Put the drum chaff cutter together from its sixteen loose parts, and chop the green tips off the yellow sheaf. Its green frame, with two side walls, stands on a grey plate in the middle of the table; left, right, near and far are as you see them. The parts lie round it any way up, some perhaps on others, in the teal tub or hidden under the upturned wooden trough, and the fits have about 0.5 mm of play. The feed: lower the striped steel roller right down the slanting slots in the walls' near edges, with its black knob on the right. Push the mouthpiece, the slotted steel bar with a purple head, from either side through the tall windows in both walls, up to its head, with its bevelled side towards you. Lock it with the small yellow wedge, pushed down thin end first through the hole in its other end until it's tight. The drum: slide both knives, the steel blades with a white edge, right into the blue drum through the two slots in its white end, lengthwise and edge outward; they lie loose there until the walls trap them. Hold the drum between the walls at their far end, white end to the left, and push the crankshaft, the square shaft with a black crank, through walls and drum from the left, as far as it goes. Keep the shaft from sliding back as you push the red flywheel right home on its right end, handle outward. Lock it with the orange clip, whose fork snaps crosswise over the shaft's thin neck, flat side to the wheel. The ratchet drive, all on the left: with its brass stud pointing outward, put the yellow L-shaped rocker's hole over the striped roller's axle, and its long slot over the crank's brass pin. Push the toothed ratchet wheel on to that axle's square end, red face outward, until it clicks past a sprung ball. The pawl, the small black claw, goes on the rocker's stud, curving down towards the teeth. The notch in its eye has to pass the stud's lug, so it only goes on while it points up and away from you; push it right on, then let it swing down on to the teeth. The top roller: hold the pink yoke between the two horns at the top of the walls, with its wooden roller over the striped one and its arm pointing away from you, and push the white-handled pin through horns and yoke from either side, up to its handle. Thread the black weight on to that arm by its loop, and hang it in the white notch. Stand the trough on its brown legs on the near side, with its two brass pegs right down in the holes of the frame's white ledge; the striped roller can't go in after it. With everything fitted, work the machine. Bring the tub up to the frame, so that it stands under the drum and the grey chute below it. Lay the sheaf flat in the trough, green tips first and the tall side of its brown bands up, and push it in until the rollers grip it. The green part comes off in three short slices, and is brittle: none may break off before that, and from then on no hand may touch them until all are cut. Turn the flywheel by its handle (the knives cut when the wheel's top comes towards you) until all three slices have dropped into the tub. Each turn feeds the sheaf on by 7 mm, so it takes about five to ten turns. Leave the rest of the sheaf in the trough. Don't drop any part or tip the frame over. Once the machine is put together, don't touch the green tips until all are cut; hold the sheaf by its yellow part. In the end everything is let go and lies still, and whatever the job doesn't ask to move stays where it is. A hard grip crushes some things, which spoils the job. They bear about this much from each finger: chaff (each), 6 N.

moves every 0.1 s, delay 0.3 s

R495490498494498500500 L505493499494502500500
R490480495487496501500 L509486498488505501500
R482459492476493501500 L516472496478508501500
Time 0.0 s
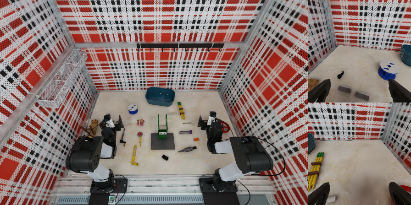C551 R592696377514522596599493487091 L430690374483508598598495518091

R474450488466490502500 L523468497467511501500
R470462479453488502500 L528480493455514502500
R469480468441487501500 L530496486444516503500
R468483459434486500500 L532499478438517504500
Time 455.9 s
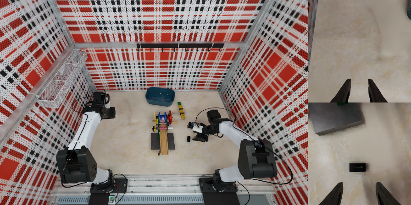C551 R564709347451586515526498596050 L430679372495585553600500508027

hold
hold
hold
hold
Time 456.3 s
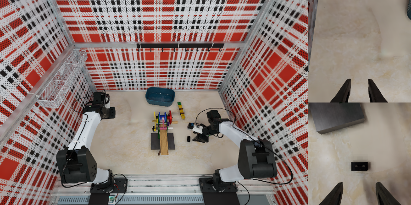C551 R565709346452586514526499596050 L430679372495585553600500508027

hold
hold
hold
R495508502
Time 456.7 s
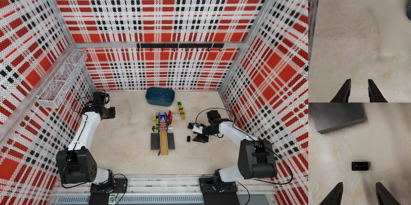C551 R565709346452587514526499597050 L430679372495585553600500508027

R492514504500501500500
R491516504
R491514506
R492511508503502501500
R493509508503502501500
R494509507502502501500
R495506508
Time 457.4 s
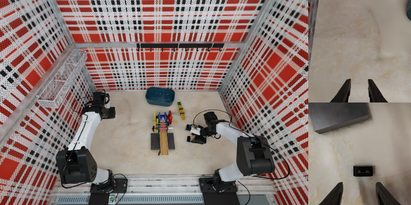C551 R562715346452587512526501597050 L430679372495585553600500508027

R494505507
R494506505
R494507504
R496506504
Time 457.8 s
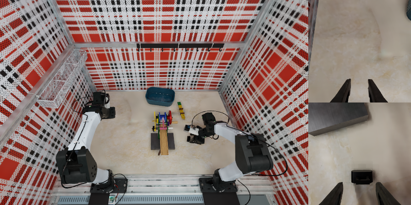C551 R560717347452587513526500596050 L430679372495585553600500508027

R498503504
R498501504
R498500503
R499500502
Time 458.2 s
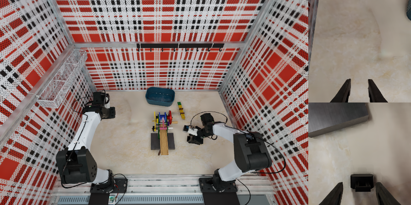C551 R560719347452587513527500596050 L430679372495585553600500508027

R499501502
hold
hold
hold
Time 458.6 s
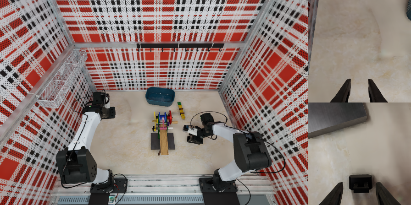C551 R559719348452586514527499596050 L430679372495585553600500508027

hold
R500500499500500500460
R500500499500500500460
R500500499500500500477
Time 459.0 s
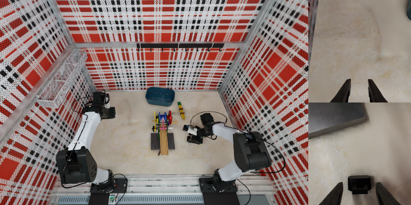C551 R559719348452586515527499596041 L430679372495585553600500508027

R500500500500500500490
R500500500500500500490
R500500500500500500490
R500500500
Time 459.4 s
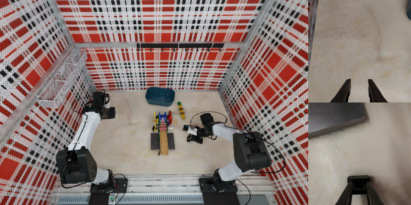C551 R559719348452586515528499596020 L430679372495585553600500508027

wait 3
R500491499
R500483499
R498466500500502500490
R495449504502503500490
R487433512504509501490
R482428514504514502490
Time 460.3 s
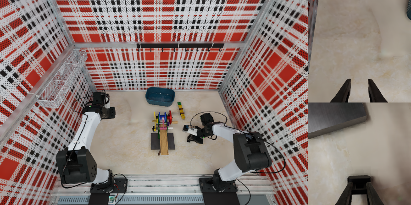C551 R559716346453587512528502596020 L430679372495585553600500508027

R478430512502520503490
R476434512500524503490
R474436515500529503490
R472436518501532504490
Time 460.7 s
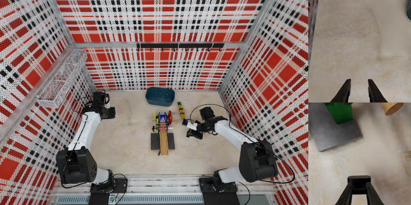C551 R552697350454586522537497593020 L430679372495585553600500508027

R471437521503536504490
R471439524504539504490
R469444527504543504490
R468450530503545504490
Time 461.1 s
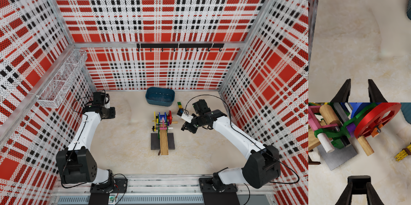C551 R543682353458585531556497583020 L430679372495585553600500508027

R468457531504547505490
R469461531505548505490
R471472531506549505490
R472480531507549504490
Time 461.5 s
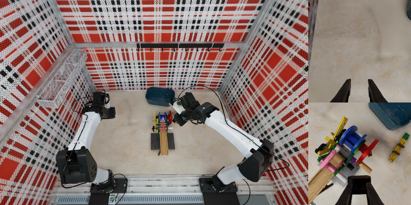C551 R526667360471584546583498555020 L430679372495585553600500508027

R481498525507543504490
R488511520507537503490
R502517510506526502490
R505512508507518503490
